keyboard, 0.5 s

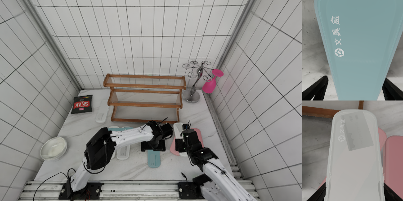R 192 723 292, -4 79 61, 100 0 7, 72. L 11 771 262, -3 100 -2, 100 3 2, 91. Camera 791, 0 76 65, 100 0 0

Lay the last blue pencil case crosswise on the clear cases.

R> x41 L> f15
